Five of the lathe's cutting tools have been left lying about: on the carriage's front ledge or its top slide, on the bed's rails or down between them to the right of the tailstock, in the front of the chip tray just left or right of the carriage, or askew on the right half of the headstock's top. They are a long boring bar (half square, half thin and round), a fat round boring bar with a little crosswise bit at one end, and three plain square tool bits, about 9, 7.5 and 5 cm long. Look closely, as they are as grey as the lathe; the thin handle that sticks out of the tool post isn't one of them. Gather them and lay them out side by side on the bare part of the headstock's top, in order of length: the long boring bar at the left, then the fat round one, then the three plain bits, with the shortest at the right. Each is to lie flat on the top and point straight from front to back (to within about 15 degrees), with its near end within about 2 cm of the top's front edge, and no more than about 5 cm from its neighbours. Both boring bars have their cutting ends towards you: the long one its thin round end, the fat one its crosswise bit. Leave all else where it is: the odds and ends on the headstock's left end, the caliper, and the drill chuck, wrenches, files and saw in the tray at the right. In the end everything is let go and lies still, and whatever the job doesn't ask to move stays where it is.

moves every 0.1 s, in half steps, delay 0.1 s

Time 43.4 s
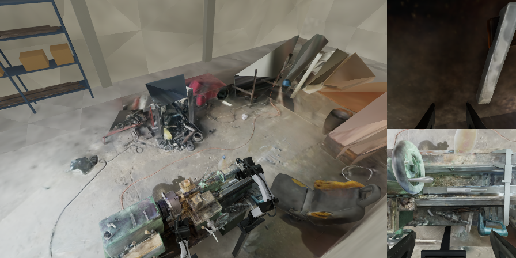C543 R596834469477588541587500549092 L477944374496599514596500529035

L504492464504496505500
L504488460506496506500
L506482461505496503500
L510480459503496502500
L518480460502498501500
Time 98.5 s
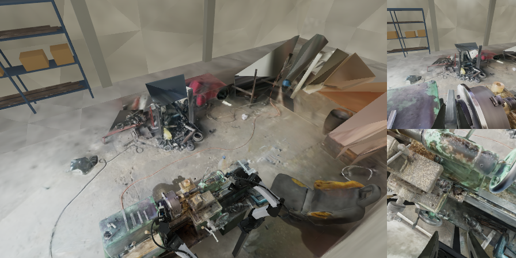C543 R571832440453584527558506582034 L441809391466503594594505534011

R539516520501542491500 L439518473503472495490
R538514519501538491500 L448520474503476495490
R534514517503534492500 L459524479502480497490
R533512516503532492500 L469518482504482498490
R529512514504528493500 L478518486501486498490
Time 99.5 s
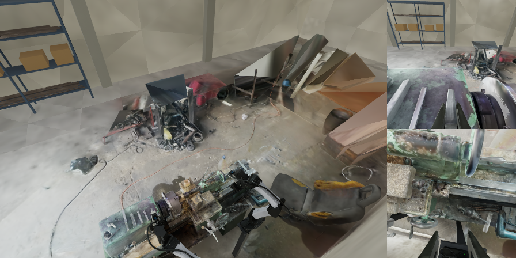C543 R578834443468587538579503561034 L430821387452507587588500548011

R526512512504524493500 L496502488503492502490
R526512512504522493500 L498502489503492502490
R521510511503518495500 L496496491502492504490
R519508507503514495500 L495496492503494502490
R517508506503510495500 L495496492503494502490
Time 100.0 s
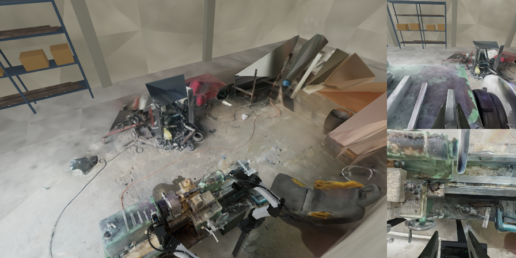C543 R580835444473587540584502554034 L430822386450507587587501550011

R515508507503508495500 L497496493
R513506506503508495500 L497496493
R513506506503508495500 L497496493
R511506505504506498500 L499496494
R508504503 L498496496
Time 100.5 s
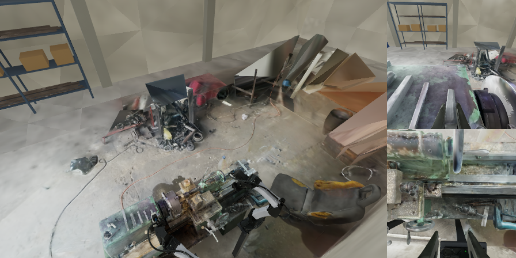C543 R581836445476588542586499551034 L430823386449506586586500551011

L499496497
hold
hold
hold
hold
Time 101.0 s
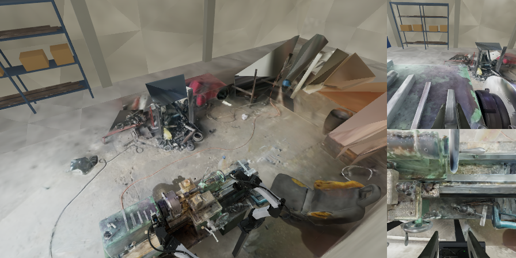C543 R582836445476587543586499550034 L429822385448506585586500552011

hold
hold
L502498501500500500517
L502498501500500500517
L500498500500500500513
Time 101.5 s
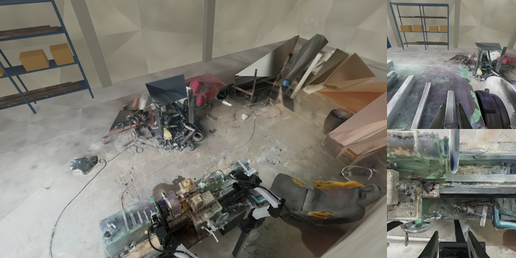C543 R582836445476587543586499550034 L430822385448505585585501552026

hold
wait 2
L503492495
L507482485
L515468476
L519448470
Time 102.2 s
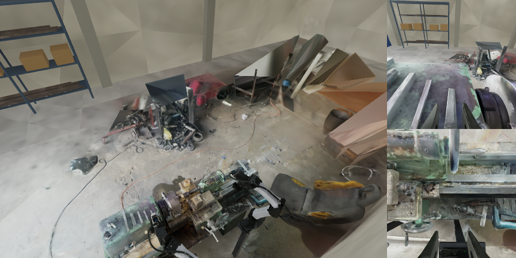C543 R582836445476587543586499550034 L430823383447508584585499553026

L526426467503504507500
L531416463503504507500
L530418467503506507500
L530424474503506507500
L523448486501508506500
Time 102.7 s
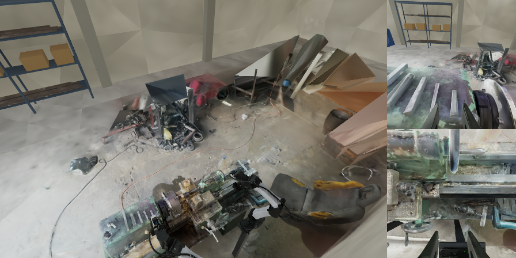C543 R582836445476587543586499550034 L434810376446507584584499555026

L518468495501506506500
L512486500500506504500
L509490501
L507490500
L507490500
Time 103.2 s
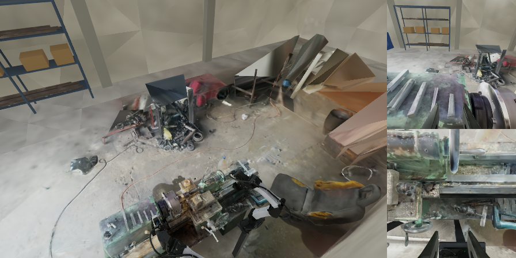C543 R582836445476587543586499550034 L435807375447505585585500553026

L506490499
L503492499
L503496499
hold
hold
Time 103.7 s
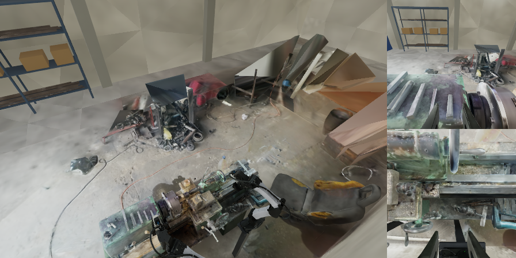C543 R582836445476587543586499550034 L436806375448505585586501552026

hold
hold
hold
hold
hold
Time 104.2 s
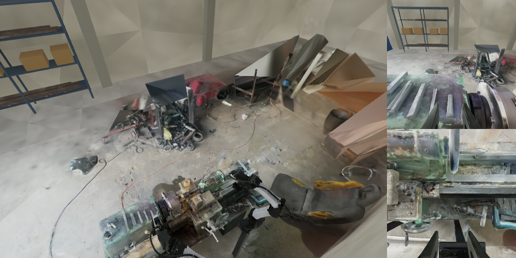C543 R582836445476587543586499550034 L436806375448505585586501552026

hold
hold
hold
hold
hold
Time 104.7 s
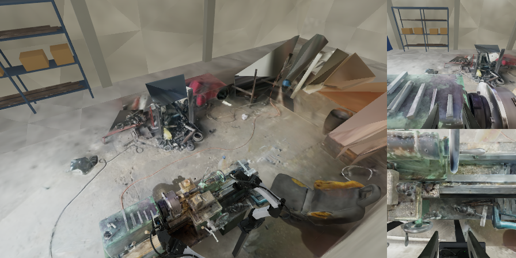C543 R582836445476587543586499550034 L436806375448505585586501552026

hold
hold
hold
hold
hold
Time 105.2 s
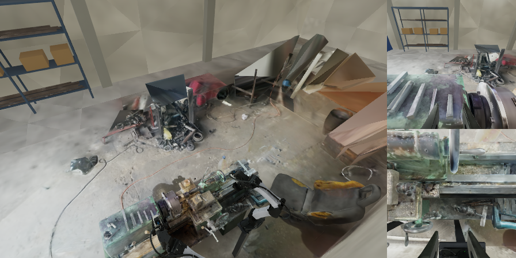C543 R582836445476587543586499550034 L436806375448505585586501552026

done
